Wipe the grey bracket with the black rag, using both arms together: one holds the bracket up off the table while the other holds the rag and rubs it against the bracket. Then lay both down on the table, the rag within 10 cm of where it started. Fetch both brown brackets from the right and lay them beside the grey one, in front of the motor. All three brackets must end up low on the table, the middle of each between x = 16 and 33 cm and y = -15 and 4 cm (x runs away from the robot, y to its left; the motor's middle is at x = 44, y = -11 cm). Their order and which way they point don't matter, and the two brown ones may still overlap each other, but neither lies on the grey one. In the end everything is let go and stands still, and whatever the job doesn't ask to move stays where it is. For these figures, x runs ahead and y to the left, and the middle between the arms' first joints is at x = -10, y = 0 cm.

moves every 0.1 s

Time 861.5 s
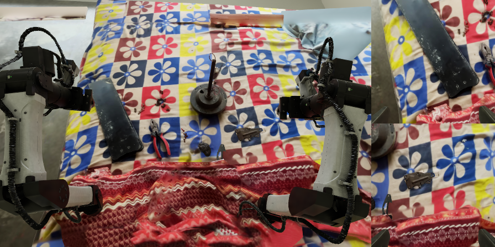C557 R593643354504588547600499495094 L415643363502588547600501493094

R493507499499500500500 L509505499499499499500
R487513499497501500500 L517511498498498499500
R479520498496501501500 L529518497497496498500
R476520497497503500500 L533519497498493498500
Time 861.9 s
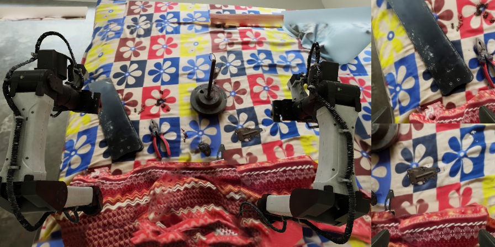C557 R589649354501591542600500496094 L421648363505591542600499491094

R476519496498504500500 L533516497499490498500
R477518496499505499493 L531515498500488497494
R477519497499506499493 L530516499500487497494
R477520498499506500500 L531517499500487497500
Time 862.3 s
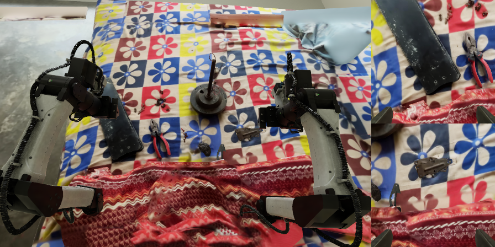C557 R579658352501594535600500497088 L435656361506593536600495496089

R485512499500506500500 L521510501501489498500
R486512499500506500500 L521511502501488498500
R483514499500506499500 L524515503500488498500
R476522497498505499500 L532523501498489498500
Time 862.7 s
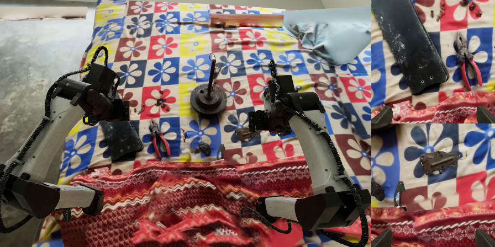C557 R572665351502595531600500495088 L444660360506593536600492503089

R483515497499505500500 L524518502498491499500
R485515499499506500494 L523518503498490499495
R483517500498506500494 L526518503499489498495
R477524498496505499500 L533523501498490498500
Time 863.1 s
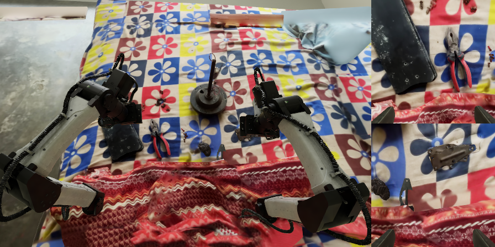C557 R565670350501596528600501493082 L454666360507594532599490509085

R483520499496504499500 L524519501498491499500
R484522500496505499500 L524519502498490499500
R482523500496506499500 L526519502498490499500
R476528498495505499500 L533524500497490499500
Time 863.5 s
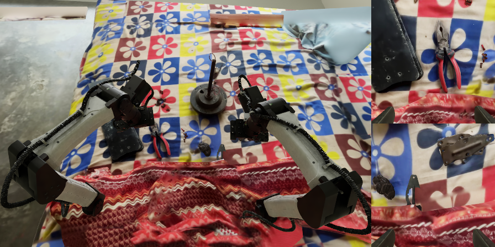C557 R558677349502597523600500492082 L463672359507596529598488515085

R483522498496504499500 L524520501498492499500
R485521499497505499494 L524519501498491499494
R484521499497505500494 L527519501498491498494
R479527498495504499500 L535524499497491499500
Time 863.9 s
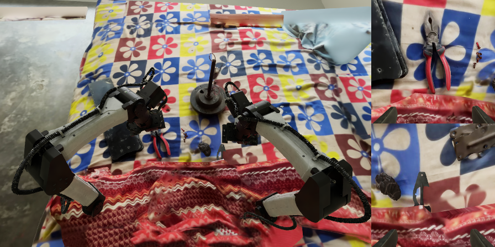C557 R552684348502598519599500490077 L472679359507597525597487521079

R485522498496503499500 L527518500498493499500
R488521498496503499500 L528516501499492498500
R490521498497504500500 L531513502499492496500
R487525497497503500500 L539518501498492496500
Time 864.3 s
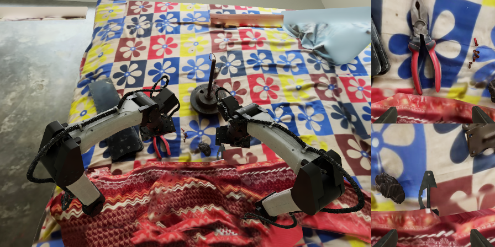C557 R548689348502599517599500488077 L479685358507597522596487527079

R490521496497502499500 L532513502499493497500
R493518497498502500500 L530510502499493496495
R496516498 L527507501499494496495
R498517497 L528507501498495496500
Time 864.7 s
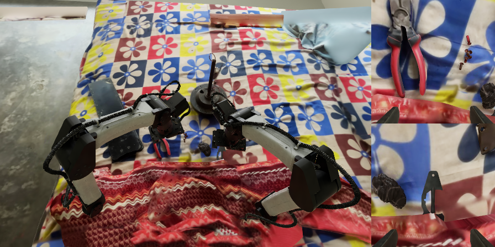C557 R546695348502599515599500487077 L488691358507598521594486532075

R498516496497501499500 L526509499498496497500
R497513497 L522507498497496497500
R497511496 L517504498498497497500
R499511495 L515502499498497497500
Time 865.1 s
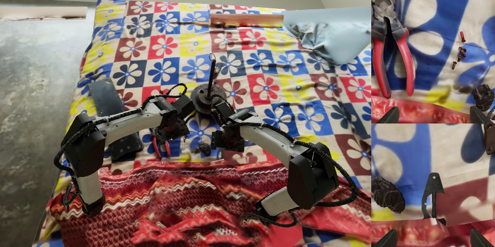C557 R545698348502599515599500486077 L493694358508598519592485536075

R500512495 L514502499498498498500
R500514495 L514502498
R500514495 L514503497
R500514495 L513503497498499499500
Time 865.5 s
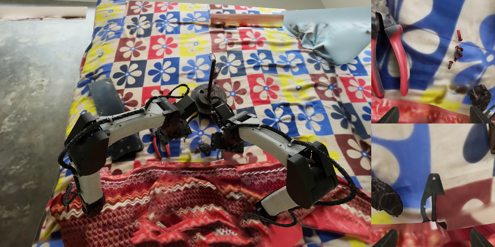C557 R545701348502599515599500486077 L495695358509598519592485537075

R500512495 L512502498
R499509495 L510501499
R499507495 L508500498
R500505495 L507500498
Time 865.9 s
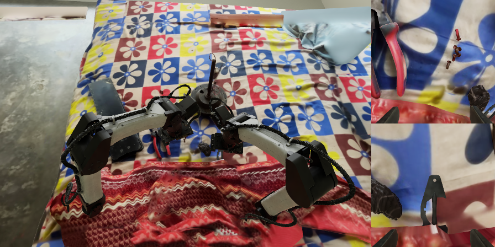C557 R545702348502599516599500486077 L497696358509598519591484538075

R500505494 L507500498
R500505494497500499500 L506500498
R501505494497500499500 L506500498
R501505494497500499500 L506500498
R501505493497500499500 L506500498
R501505493497500499500 L506500498
R501505493497500499500 L505500497
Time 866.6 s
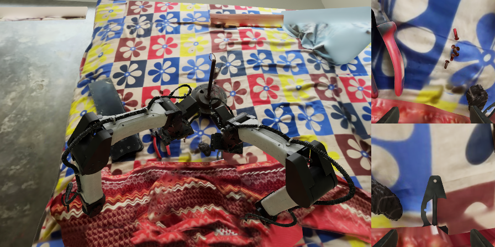C557 R545703348502599516599500486077 L497696358510598519591484538075

R500505494497500499500 L503500497
R500505494497500499500 L503500498
R500504494497500499500 L503500498
R500504494497500499500 L503500498
R500504494497500499500 L503500498
R500504494497500499500 L503500498
R500504494497500499500 L502500498
R501503495 L500501498
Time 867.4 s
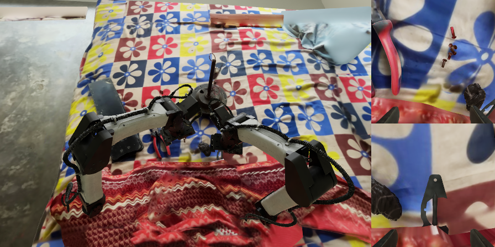C557 R545703348502599515599500486077 L498695358510598519591483538075

R501502496
R501501498
R501501498
R501501498
R501501498
R501500498
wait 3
R500505498500500498491
R500510498500500497491
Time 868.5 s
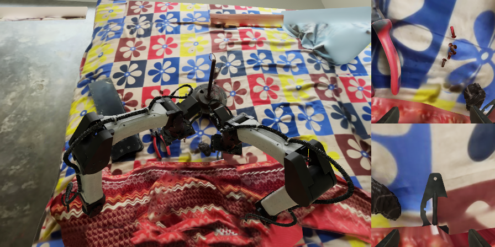C557 R545704347503599514599499487071 L499696358510598518591483538075

R501515497500500496495
R502515500501501496500
R502512504503501496500
R501509507504501496500
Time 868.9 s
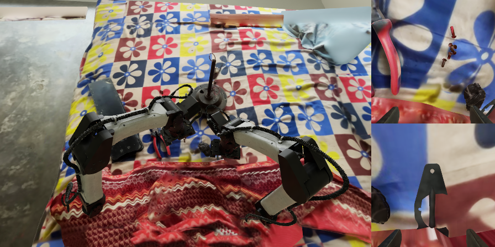C557 R545709344506599510599496487069 L499696358510598518591483538075

R502508507504500497500
R502508506503500497500
R503507505503500497500
R503506506503500497500
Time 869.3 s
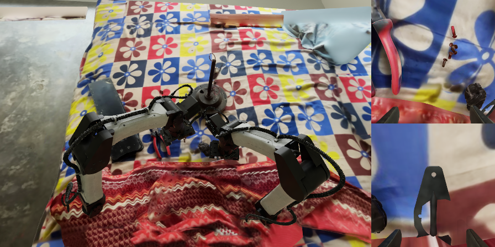C557 R545712344507599510599495487069 L498696358510598518591484538075

R503506506503500498500
R503503506503500498500
R503502506503500498500
R502500506503500498500
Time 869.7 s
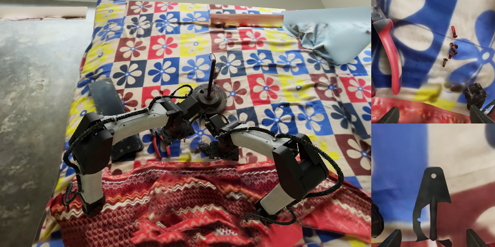C557 R545713344507599510599495487069 L498696358510598518591484538075

R502500506503500498500
R503500505503500498500
R503499505503500498500
R503499505503500498500
R503499505503500498500
R503499505503500498500
R503499506503500498500
R503499506503500498500
R503499506503500498500
R503499505503500498500
R502500509504500499500
R501502511504500499500
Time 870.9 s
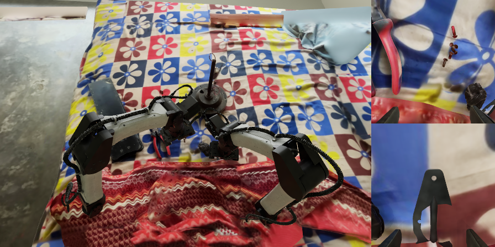C557 R545714345507599511599495487069 L498696358510598518591484538075

R502504509
R504505505501500498500
R506505501
R506505499500500498500
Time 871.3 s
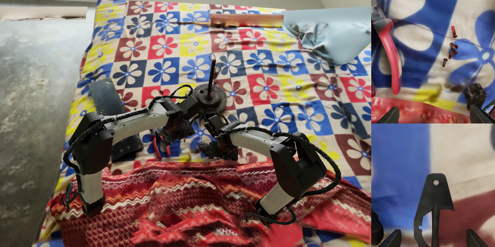C557 R545715345507599511599495487069 L498696358510598518591484538075

R507506498499500497500
R508507496498500497500
R509508495498500496500
R509510493497500496500
R509510493497500496500
R510511492497500496500
R511511492497500496460
R511512491497500496460
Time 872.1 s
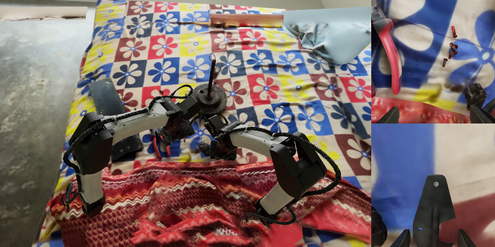C557 R544715346505599512599496487048 L498696358510598518591484538075

R514511489496500494460
R514512488495500494460
R514511489496500494460
R513510490496500494460
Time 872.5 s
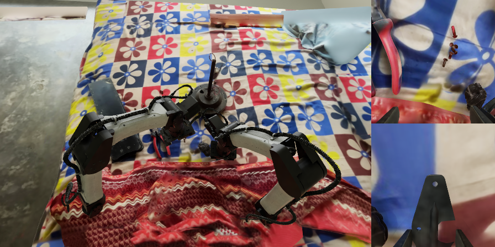C557 R544715346505599512599497487045 L498696358510598518591484538075

R512495492496500494490
R511480494496500494490
R511474495496500494490
R508460501498500497490
R505450508501500500490
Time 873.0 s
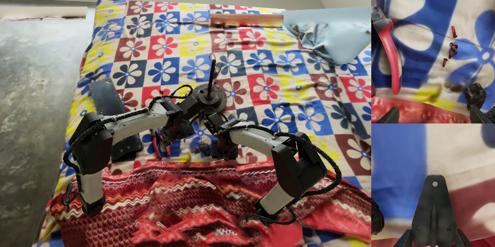C557 R545711345509599508599492487045 L498696358510598518591484538075

R504448508502500502490
R509450508504500510490
R513455506504500516490
R515462506505499522490 L510499499
